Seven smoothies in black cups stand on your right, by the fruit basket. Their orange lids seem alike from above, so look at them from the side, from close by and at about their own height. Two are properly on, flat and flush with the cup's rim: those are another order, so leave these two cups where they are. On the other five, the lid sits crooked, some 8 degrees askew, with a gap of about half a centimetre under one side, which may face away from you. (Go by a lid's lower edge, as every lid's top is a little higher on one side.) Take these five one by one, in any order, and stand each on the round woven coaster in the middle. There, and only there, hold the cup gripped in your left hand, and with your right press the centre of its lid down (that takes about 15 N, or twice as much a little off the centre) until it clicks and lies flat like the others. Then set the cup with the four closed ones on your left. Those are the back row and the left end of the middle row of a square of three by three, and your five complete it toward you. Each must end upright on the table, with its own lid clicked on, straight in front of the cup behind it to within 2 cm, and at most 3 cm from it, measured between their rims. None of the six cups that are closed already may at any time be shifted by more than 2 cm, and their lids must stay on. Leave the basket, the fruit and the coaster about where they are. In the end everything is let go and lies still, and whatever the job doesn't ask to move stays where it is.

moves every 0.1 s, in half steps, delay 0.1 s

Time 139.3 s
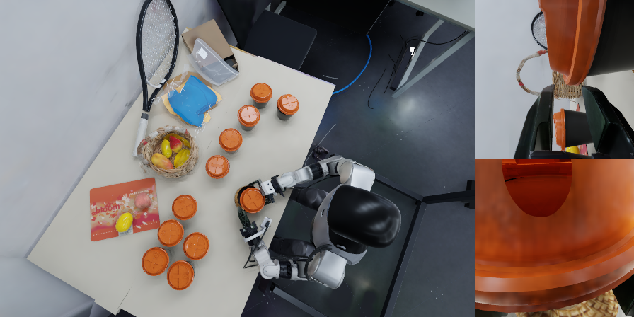C574 R509730274410518460460503592068e594714305 L502716266457501590500600499025e561720211

L536488452503508500500
L547484456503510503500
L554482468504508502500
L550482476505506503500
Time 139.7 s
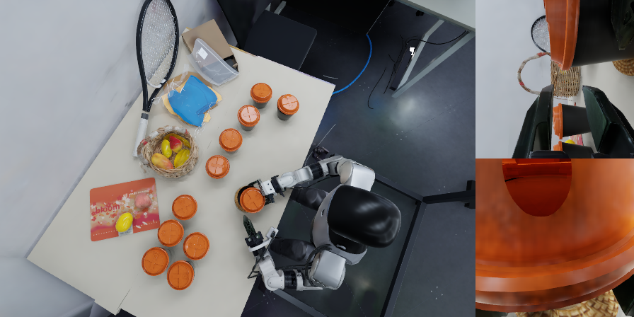C574 R509730274410518460460503592068e594714305 L508716259461502592501600498025e565718205

L542482485505502503500
L535484495
L527488501
L523490502
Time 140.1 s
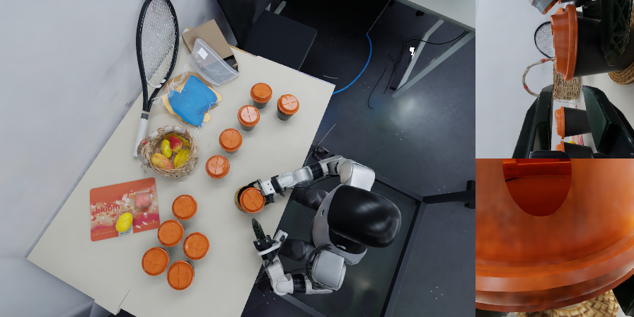C574 R509730274410518460460503592068e594714305 L516714257463500593500600500025e572717204

L520494502
L514498501
L512500505
L512502508
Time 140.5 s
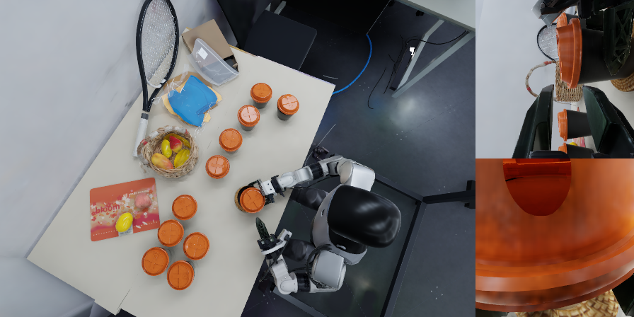C574 R509730274410518460460503592068e594714305 L518713258462499593499600501025e575716205

L515502511
L511502507
L508502504
L503502500
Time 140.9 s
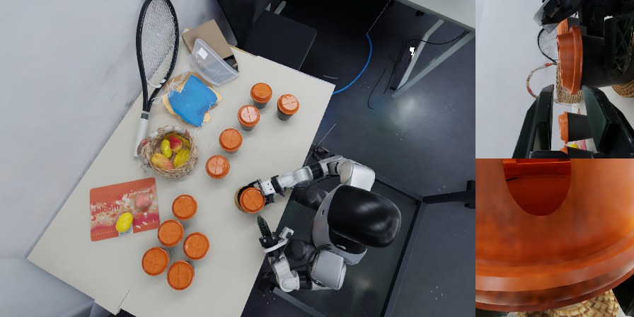C574 R509730274410518460460503592068e594714305 L520713259462499593499600501025e576717207

hold
hold
L503502497
hold
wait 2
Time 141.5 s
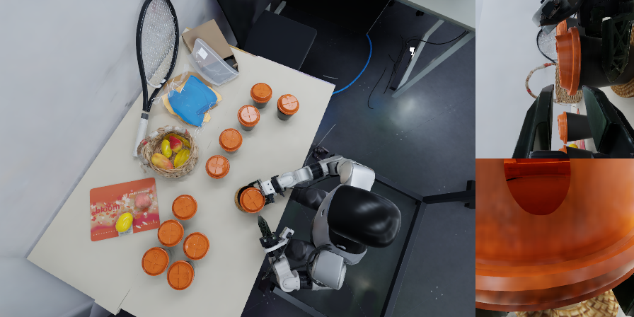C574 R509730274410518460460503592068e594714305 L520713259462499593499600500025e576716207

hold
L499500506
L497500513503502500500
L497502515504502502500
L493504516
L493506516504500502500
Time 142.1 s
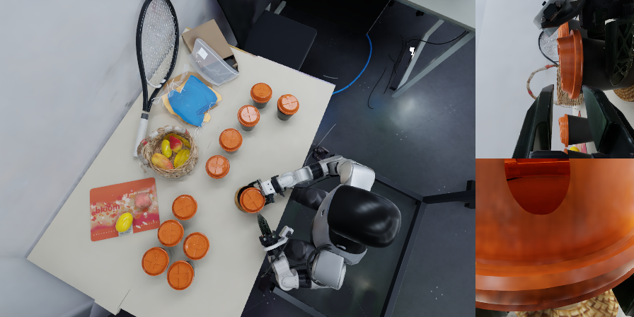C574 R509730274410518460460503592068e594714305 L520713261463498593499600502025e576717208

L495504512
L496504511
L496502511
L493502514
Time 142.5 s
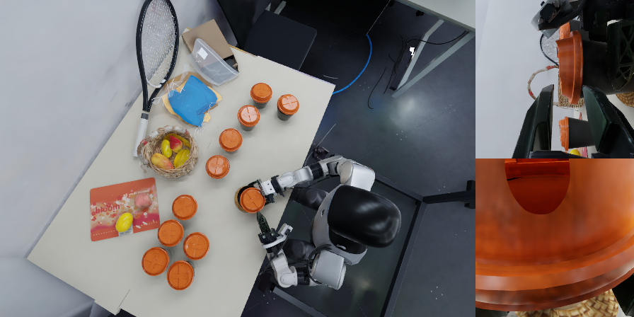C574 R509730274410518460460503592068e594714305 L520713263464496593498600504025e575718210

L493504514
L493504511
L494504508
L495502507
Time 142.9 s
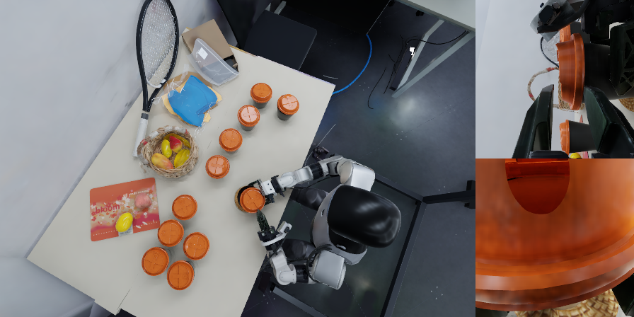C574 R509730274410518460460503592068e594714305 L519713264464496593498600504025e574718211

L495502507
L497502505
L497502505
L497502503
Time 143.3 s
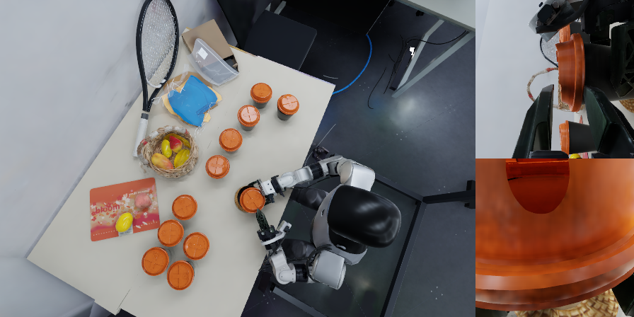C574 R509730274410518460460503592068e594714305 L519713265464496593498600503025e574718211

L497502503
L497502503
hold
hold
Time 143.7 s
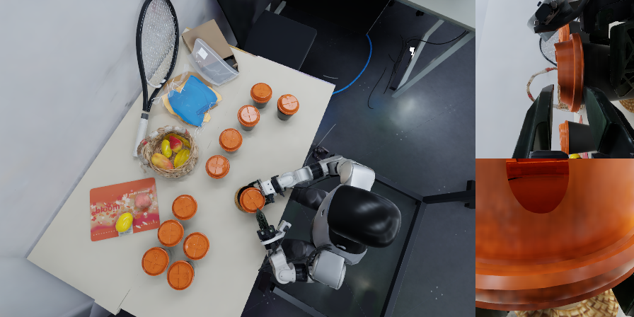C574 R509730274410518460460503592068e594714305 L519714265464496593498600503025e574718211

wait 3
L498500501
L498498504
hold
hold
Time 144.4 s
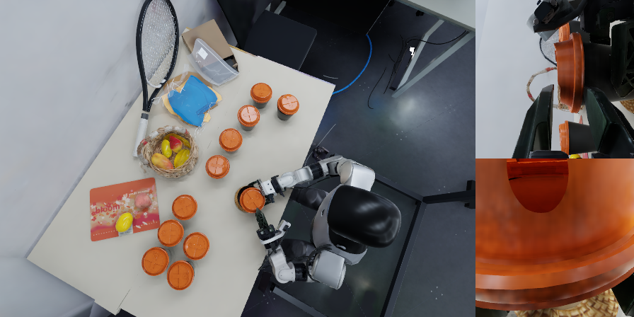C574 R509730274410518460460503592068e594714305 L518714266464496593498600503025e574719212

hold
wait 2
L500498500500500500494
L500500500500500500494
hold
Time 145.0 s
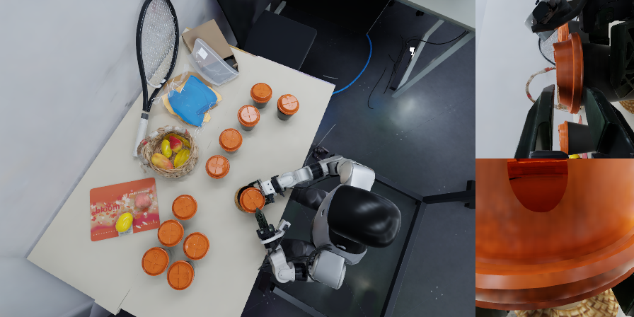C574 R509730274410518460460503592068e594714305 L518714266464497593498600502022e574719212

hold
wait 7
L500500500500500500495
L500500500500500500495
hold
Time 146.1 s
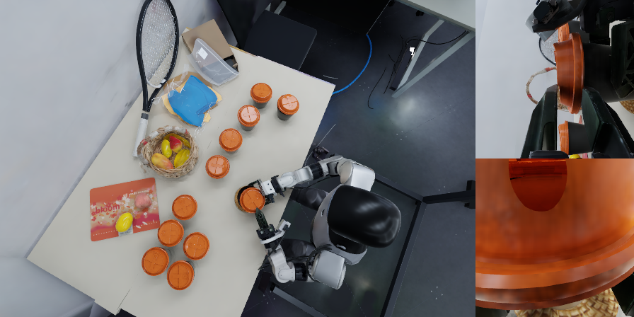C574 R509730274410518460460503592068e594714305 L518714266464496593498600503017e574719212

hold
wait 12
L500500500500500500495
L500500500500500500495
hold
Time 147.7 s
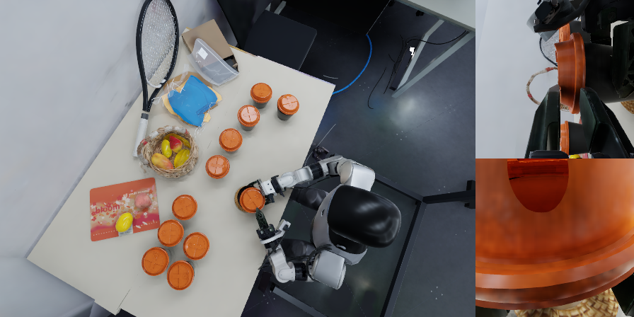C574 R509730274410518460460503592068e594714305 L518714266464496593498600503015e574719212

hold
hold
L500500500500500500507
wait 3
L500500500500500500490
hold
L499496498
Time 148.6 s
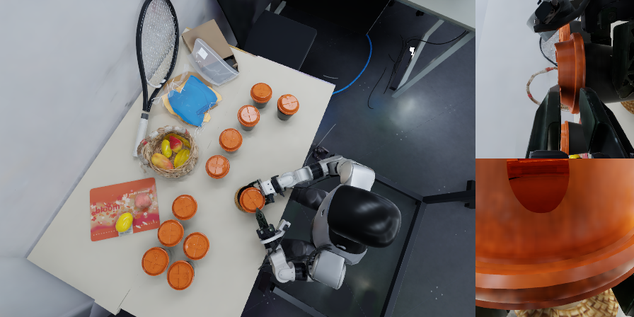C574 R509730274410518460460503592068e594714305 L518714266464496593498600503014e574719212

L496494498
L493488498
L491482495
L493476498
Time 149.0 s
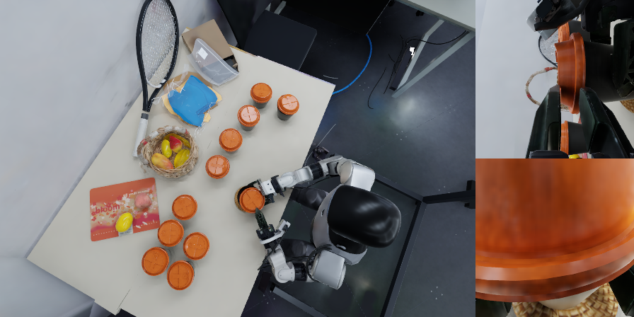C574 R509730274410518461461503592068e594714305 L518713266464497593499600502014e573719212

L494474499
L497474505
L498474510
L500482513
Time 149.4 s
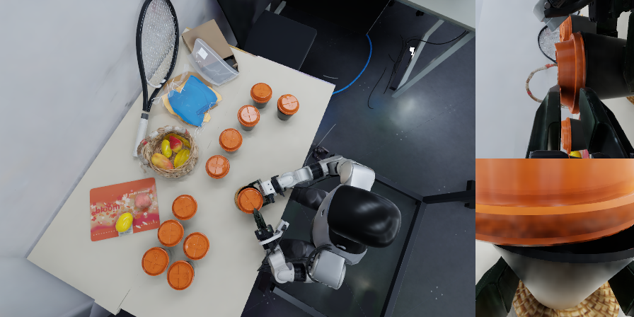C574 R509729274410517460460503592068e594714305 L516711265462499592500600501014e572719211

L500486513
L500486513505502503490
L500488513505502503490
R502504496 L502488509505502503490
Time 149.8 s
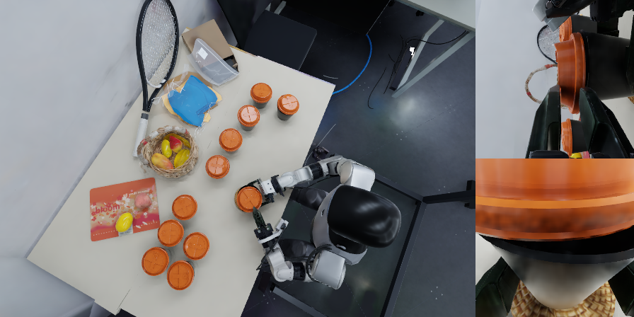C574 R509729274409517462461503592068e594714305 L515711266462499592500600501014e571719211

R502504496 L505488509504504505490
R502502496 L504486507504504505490
R502502496 L504486507504504505490
L504486507507504505490
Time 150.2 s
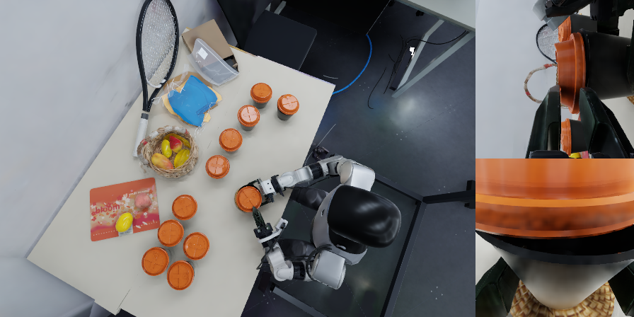C574 R509730275409518462462503592067e594714305 L515711267462500592500600500014e571719212

L505486506505502503490
L504488505505502503490
L505490503
R502504499 L505492503
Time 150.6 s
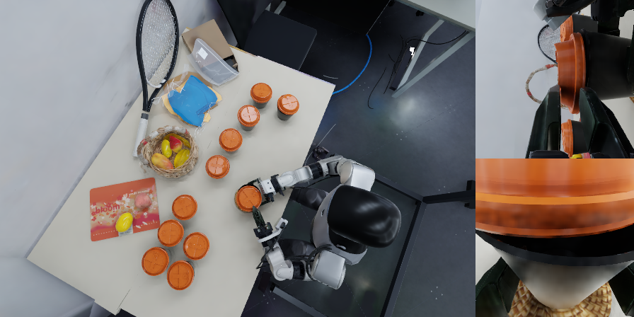C574 R509729275409517462462503592067e594714305 L515711267462499592500600501014e571719212

R502504499 L505492503
R502504499 L504494499
R502504499 L504498492
R502504499 L504500486
R502504499 L504500483
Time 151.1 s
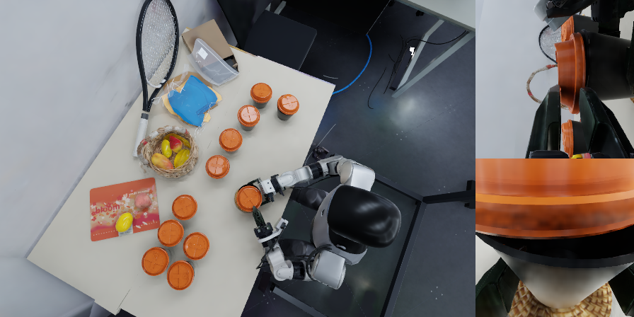C574 R509729275409517461461503592067e594714305 L515710267462497593499600502014e571719212

R500504500 L502500480
L500500479
L499494483
L498490488
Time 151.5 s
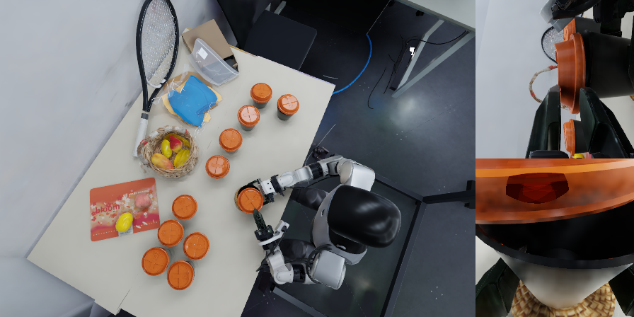C574 R509730274410518461461503592067e594714305 L516710265464496593498600504014e571719210

L498488494
L497484497
L495494497495498497490
L493492495495498497490
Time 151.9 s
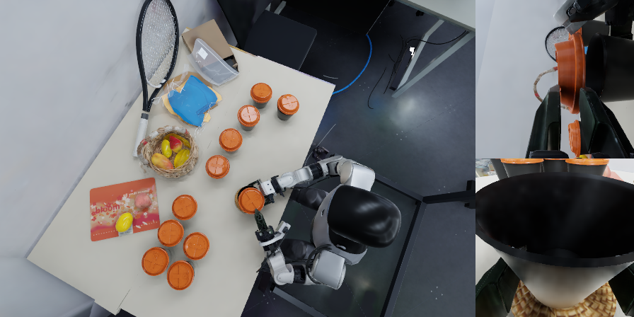C574 R509730274410518460460503592067e594714305 L517707265465494593497600506014e571719209

L493494495495496497490
L494496499496496498490
L495498504496496498490
L495498507495496497490
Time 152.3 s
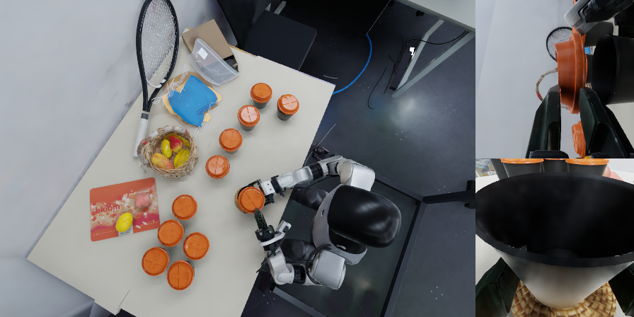C574 R509730274410518460460503592067e594714305 L517704265465494593497600505014e570719209

L495500504495496497490
L494504505496496495490
L495510507496496495490
L495514504495496497490
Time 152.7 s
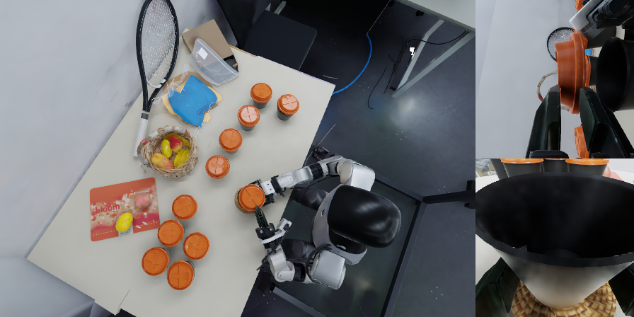C574 R509730274410518460460503592067e594714305 L517702267465494593497600505014e570719210

L494516499493496498490
L493514495493496498490
L493512495495498497490
L493514495495498497490
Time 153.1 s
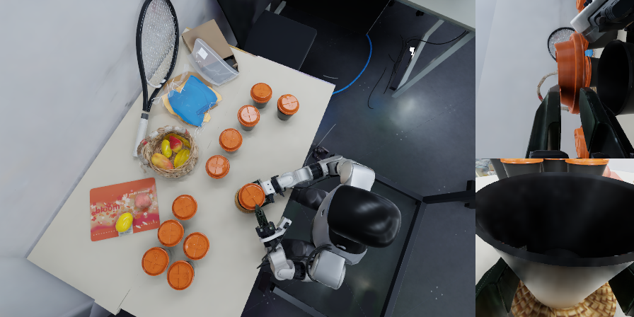C574 R509730274410518460460503592067e594714305 L517703268465493593497600506014e570719211

L493514495495498497490
L496510495495496497490
L497508497
L497504497
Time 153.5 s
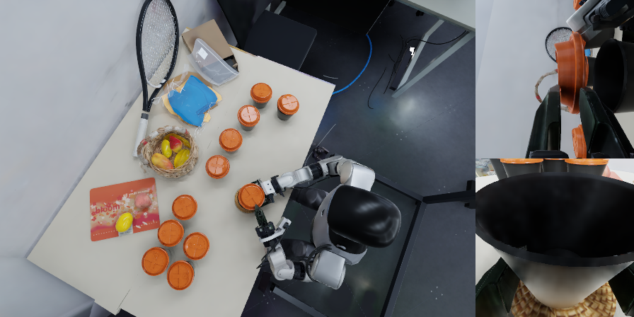C574 R509730274410518460460503592067e594714305 L517704268464496593498600504014e570719211

hold
hold
L497506500
L496512501
L496514501
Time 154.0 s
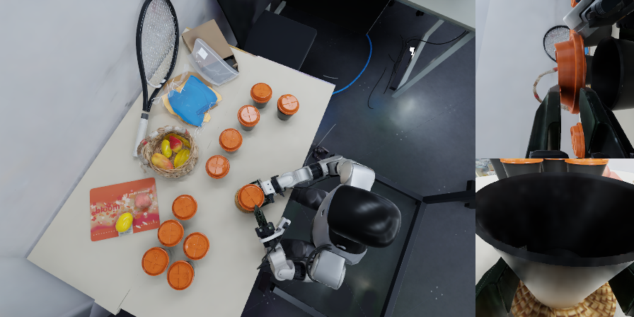C574 R509730274410518460460503592067e594714305 L516705268463497593498600503014e570719211

L498514501
L498512501
L500512500
L500510500
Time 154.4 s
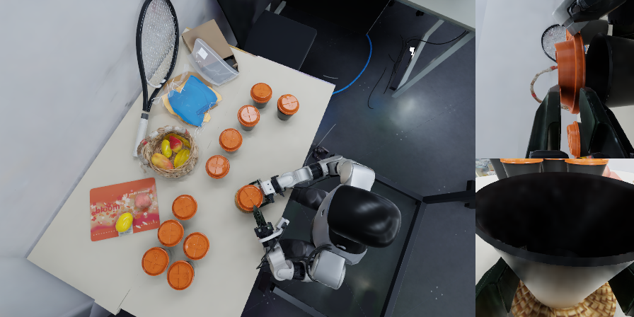C574 R509730274410518460460503592067e594714305 L515707268463497593499600502014e570719211

L501508502
L501508502
L501508502
L500510500
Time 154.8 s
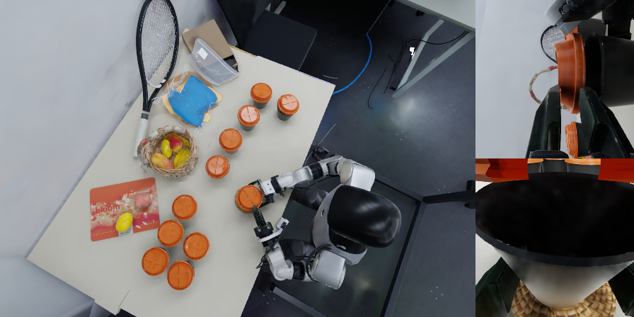C574 R509730274410518460460503592067e594714305 L515709268463497593498600502014e571719211

L500510500
L501506502
hold
hold
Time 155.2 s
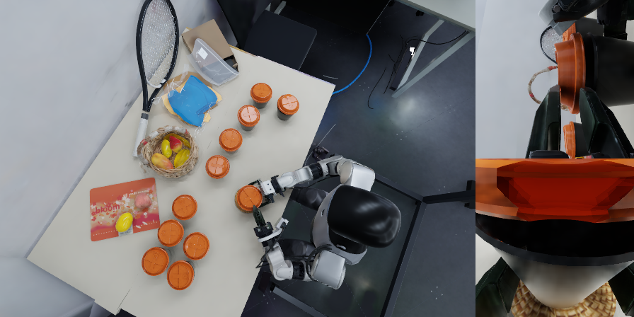C574 R509730274410518460460503592067e594714305 L515710268463497593498600503014e571719212

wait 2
L503500503499502498490
L504500505496502498490
L504500505493502498490
L500498503492500496490
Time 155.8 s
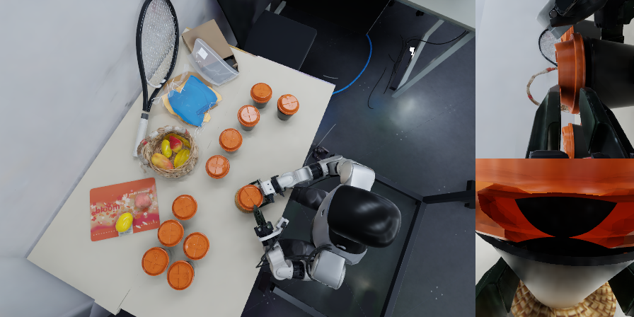C574 R509730274410518460460503592067e594714305 L516710268464499593499600501014e571719212

L498498501492500496490
L498500501492500496490
L500502500493500498490
hold
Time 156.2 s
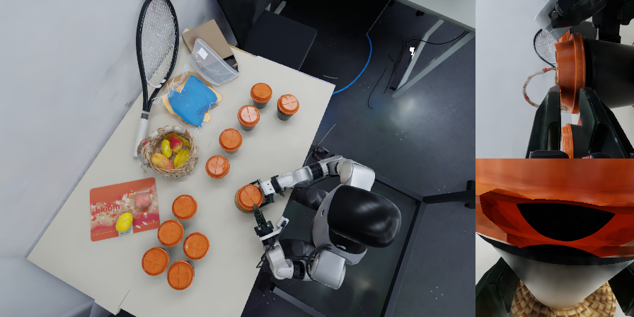C574 R509730274410518460460503592067e594714305 L516710269464503593501600497014e570719211

L500504500
L500506500496500498490
L500506500
L499508498
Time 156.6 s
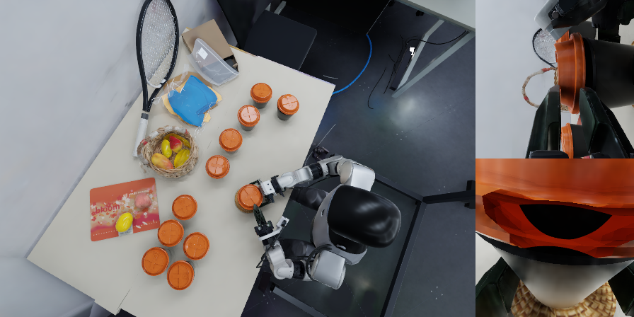C574 R509730274410518460460503592067e594714305 L516710269463504593501600496014e570719211

L502506499
L502506499
L502508499
L502506499
L502506499
L500500500500500500490
L500500500
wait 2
L498502501
L498504501
L497504503499500498490
L495504504
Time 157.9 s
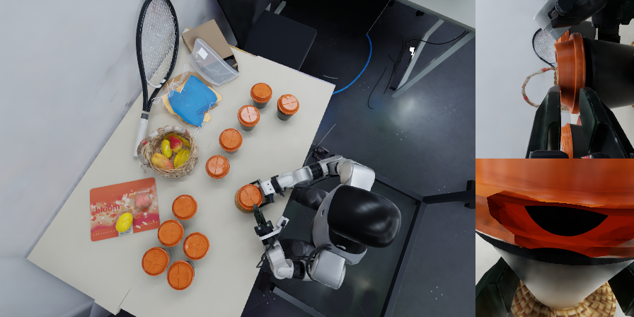C574 R509730274410518460460503592067e594714305 L516710269463504593501600496014e570719211

L497502503
hold
L498496501
hold
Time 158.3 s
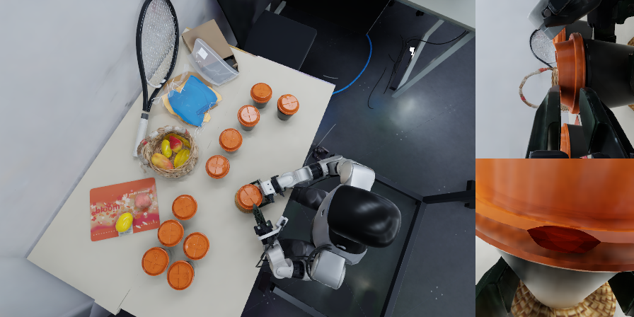C574 R509730274410518460460503592067e594714305 L515712269464506593502600494014e570719212

L498496501
hold
hold
hold
hold
L500498500
L500500500
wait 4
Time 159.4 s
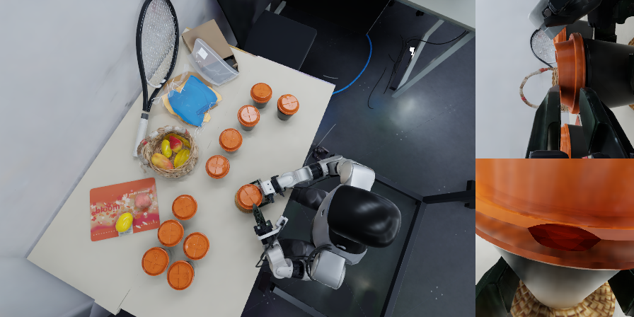C574 R509730274410518461460503592067e594714305 L515712269464506593502600495014e570719212

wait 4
L500502500
L500506500
L500506500
L500506500
L500504500
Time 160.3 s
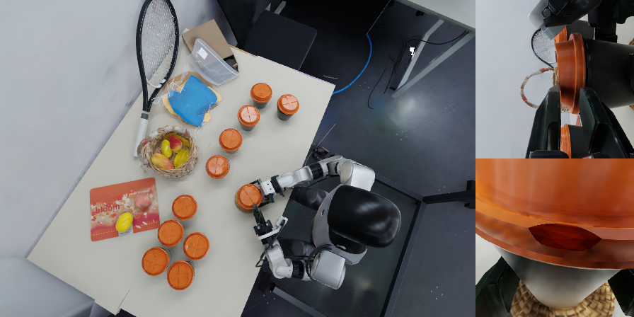C574 R509730274410518461461503592067e594714305 L515712269464505593501600496014e570719212

L500504500
L500504500
L500504500
L500504500
L499504498
hold
L500500500
L500498500
L500496500499500498514
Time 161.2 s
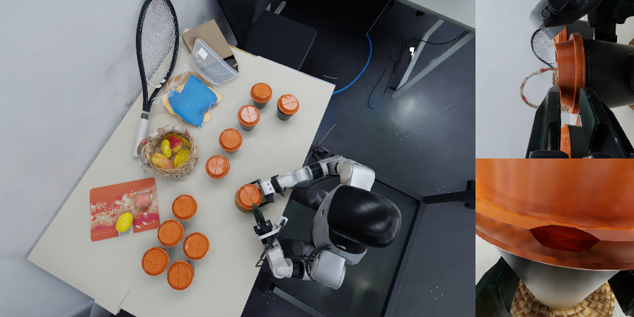C574 R509730274410518461461503592067e594714305 L515712269464505593501600495014e570719212

L500496500
L500496500
L499502498497500500494
L500504497497500500494
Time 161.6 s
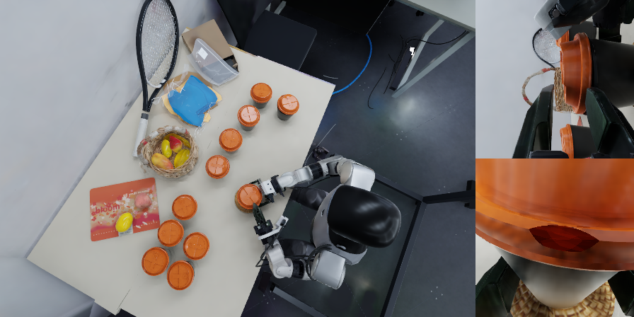C574 R509730274410518461461503592067e594714305 L515711269464505593501600496024e570719212

L501502494
L502498490
L505498488
L506498482
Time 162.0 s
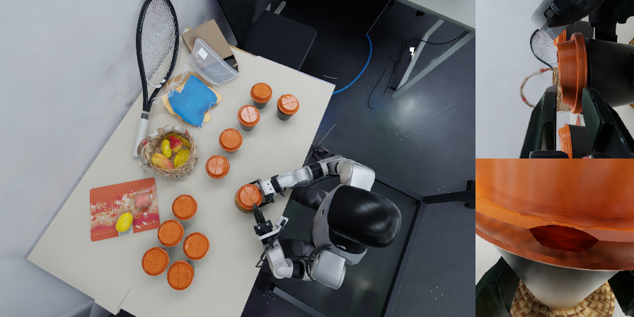C574 R509730274410518460460503592067e594714305 L516711269464506593501600494019e570719211

L506498479
L509496477
L509494477
L507492481
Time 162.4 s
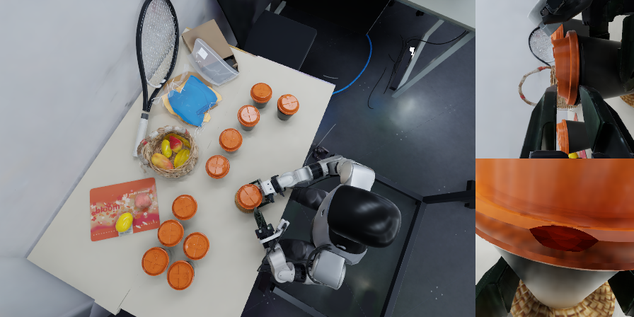C574 R509730274410518460460503592067e594714305 L517713266463508593503600492019e572718209

L507484484507500502500
L507484484507500502500
L507486484505500503500
L506486482505500503500
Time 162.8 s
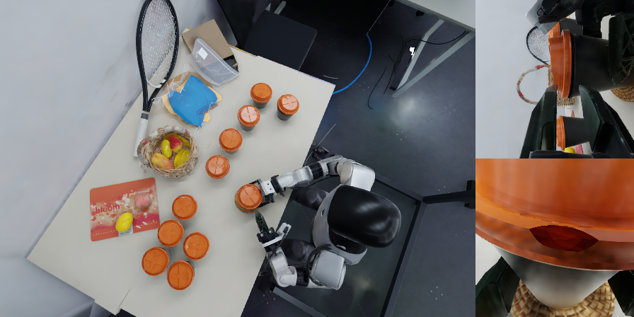C574 R509730274410518460460503592067e594714305 L518713263463509593504600492019e573717207

L504486489505500503500
L502484493505502503500
L500484497505502503500
L500486497505500503500
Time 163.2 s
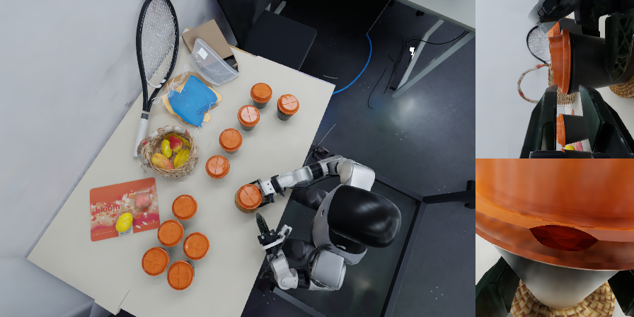C574 R509730274410518460460503592067e594714305 L519713261463509593503600492019e574717206

L499488498507500502500
L499488498505500503500
L500492500
L500494500
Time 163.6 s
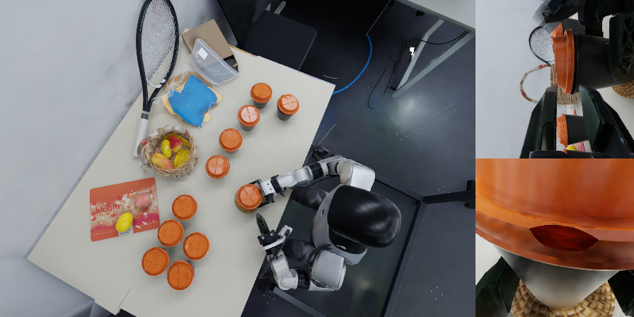C574 R509730274410518460460503592067e594714305 L519712261463507593502600493019e574717205

hold
hold
hold
hold
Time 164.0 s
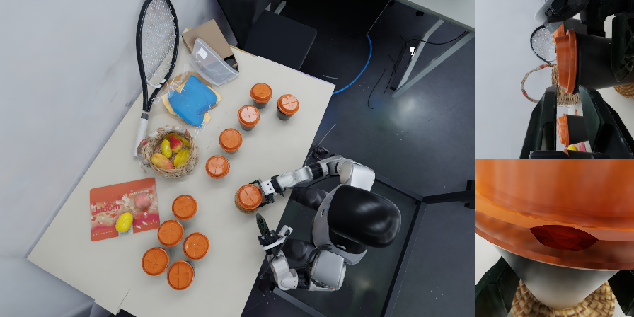C574 R509730274410518460460503592067e594714305 L519711261463506593502600494019e574717205

hold
R500502500500500500505 L500500497502500493511
L502500496505500488511
R500502500500500500514 L503502495508498478514
R501502502500500500505 L502506493507498471509
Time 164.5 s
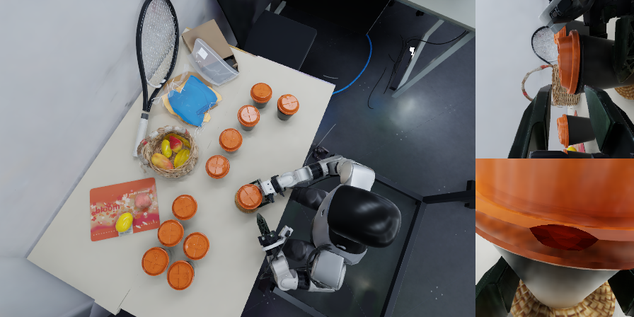C574 R509730274410518460460503592069e594714305 L519711261464505593505600496031e574716205

R501502502500500500510 L504506492509498464513
R500502500500500500506 L504506492512498461509
R504504502499500498505 L502508493514496457513
R508502504 L502510493514496457509
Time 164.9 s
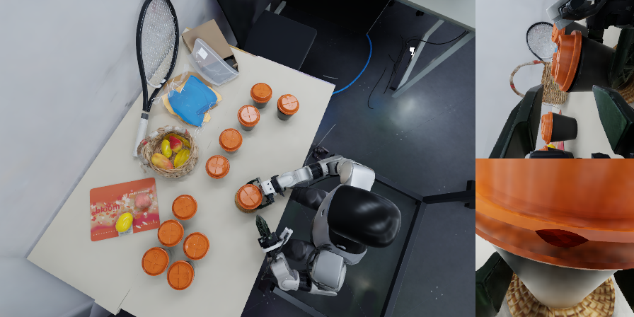C574 R509730274410518460460503592081e594714305 L519711259463507593524597502047e575715203

R516500507 L501510494512496456513
R522496510 L502512493512496456509
R533492517 L501512494514496457513
R541488521 L502510496512496459509
